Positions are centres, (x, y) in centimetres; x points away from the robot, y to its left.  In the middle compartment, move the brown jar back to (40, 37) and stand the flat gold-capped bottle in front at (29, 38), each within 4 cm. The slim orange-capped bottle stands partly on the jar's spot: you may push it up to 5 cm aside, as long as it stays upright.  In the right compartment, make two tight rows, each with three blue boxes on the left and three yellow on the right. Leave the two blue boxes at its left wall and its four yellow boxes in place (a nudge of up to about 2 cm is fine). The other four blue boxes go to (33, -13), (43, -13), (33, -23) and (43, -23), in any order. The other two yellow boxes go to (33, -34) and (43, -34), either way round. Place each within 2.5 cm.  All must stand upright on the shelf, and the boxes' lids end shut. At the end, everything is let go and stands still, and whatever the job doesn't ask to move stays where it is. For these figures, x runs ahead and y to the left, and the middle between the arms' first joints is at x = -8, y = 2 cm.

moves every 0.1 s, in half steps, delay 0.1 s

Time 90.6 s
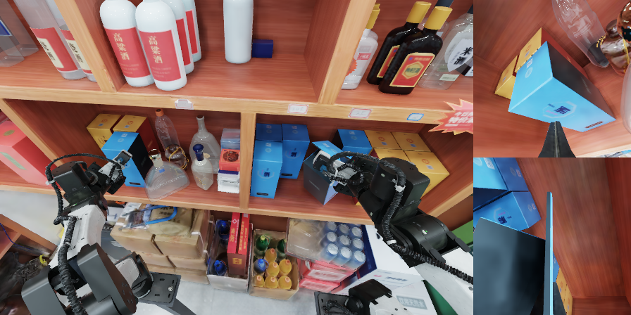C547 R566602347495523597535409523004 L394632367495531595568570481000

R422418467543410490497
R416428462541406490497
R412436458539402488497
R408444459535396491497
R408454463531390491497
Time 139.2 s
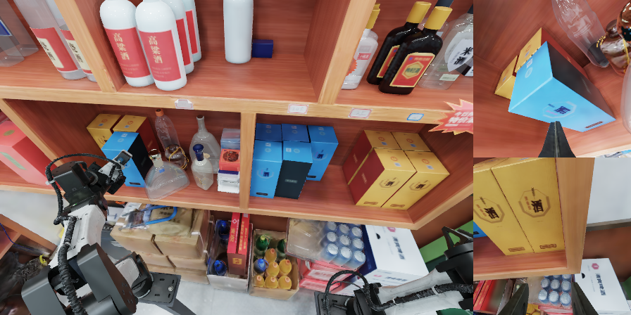C547 R654648315505533594598515489042 L394632367495531595568570481000

L502500518
L503500536498502500500
L503500552
L496486559
L491474555509496505500
L491470549511496505500
L489470533511496505500
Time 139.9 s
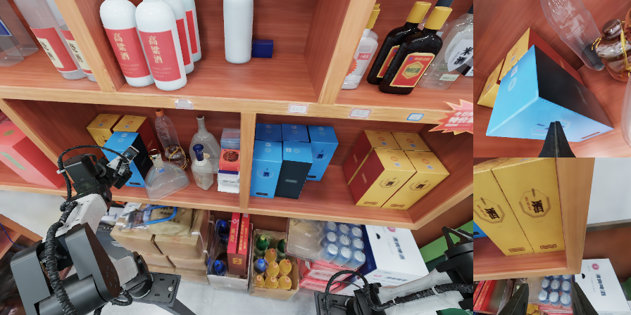C547 R654648315505533594598515489042 L396636375499535594569568475000

L490472521511496505500
L490462519508496503500
L492450523508496503500
L490438525508496503500
L490430523508496503500
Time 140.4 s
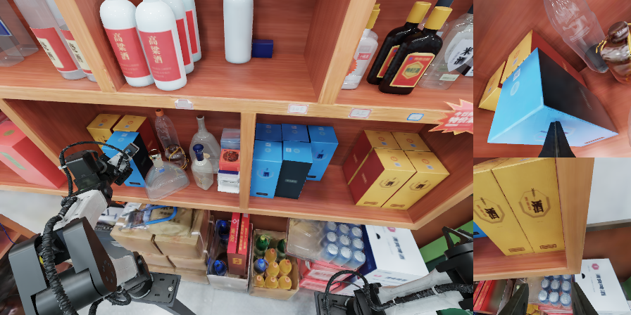C547 R654648315505533594598515489042 L396635377498536593569568475000

L488420523513496507500
L488416523513494509500
L486416521513492511500
L484414518513488515500
L479414510512484519500
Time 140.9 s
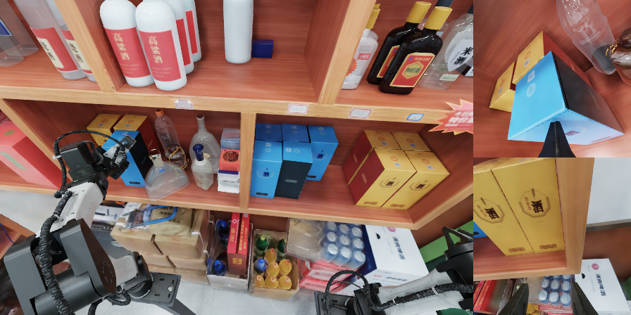C547 R654648315505533594598515489042 L394627379494537593569569477000

L476418502510480521500
L478434478508480519500
L482450458508482517500
L492464463506486516519
L497484474499484514519
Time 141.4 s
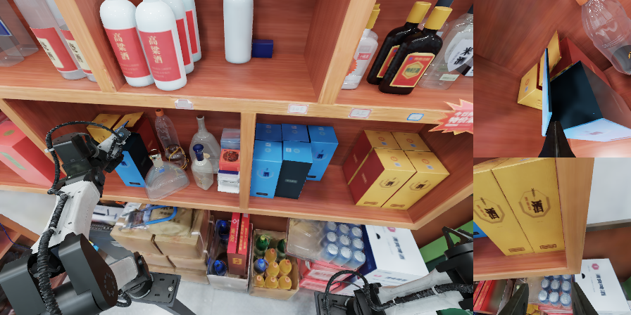C547 R654648315505533594598515489042 L391615375483529594563576488006

L500512484493484511532
L503524490489482509519
L501520486491482509528
L499510486493480511519
L498508484493480511528
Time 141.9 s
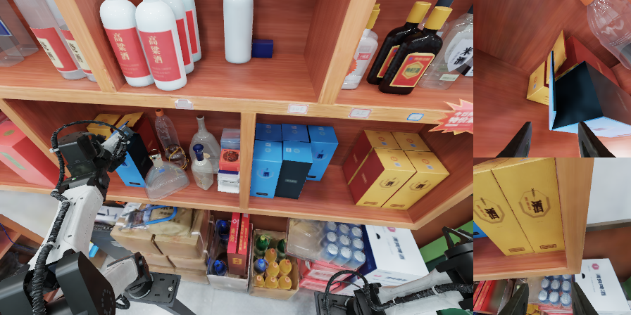C547 R654648315505533594598516489042 L393615375474530592560580491056

L499510486493480511519
L488514501493482509508
L477516516493486507500
L467518533494488505493
L464512548496492504494
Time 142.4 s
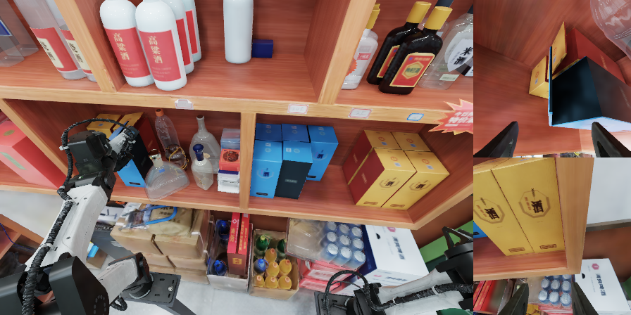C547 R654648315505533594598516489042 L392620376467534588559580490071

L463488554505494508491
L465480550509494507494
L468490543507496505500
L474484527507496505500
L476488522505496506488
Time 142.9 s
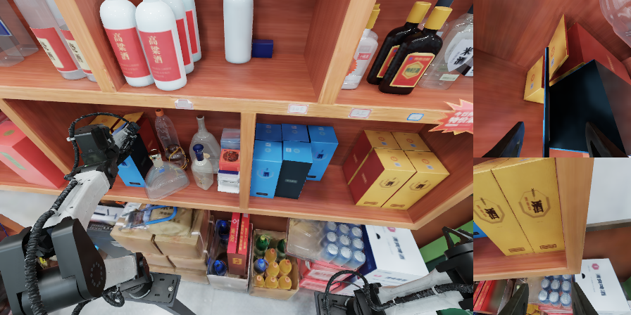C547 R654648315505533594598516489042 L389620384467534588558581491062

L478492522505496506488
L476488524505496506493
L482488518505496506481
L485490512505496506481
L489490507505496506472
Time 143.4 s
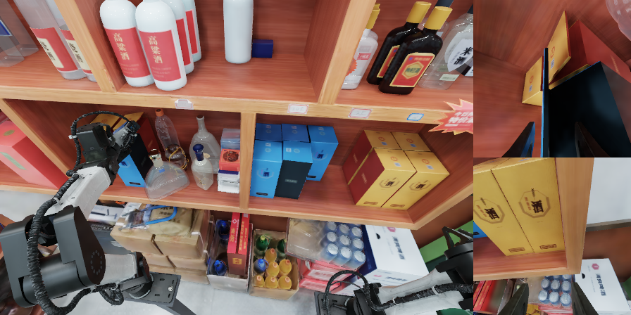C547 R654648315505533594598516489042 L388622387467535588558581490032

L492490505507496505481
L492490505507496505479
L490494505505496506487
L492502501
L494504503
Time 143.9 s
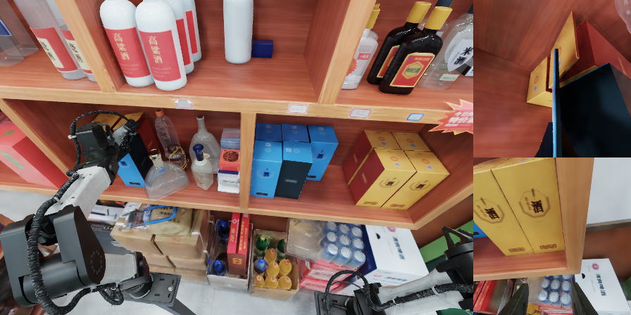C547 R654648315505533594598516489042 L387620387465532588557582493004

L494504503
L496506498
L500506496
L500506496
L500506496
L500506496
L500506496
L500506498
L500506498
L500504498
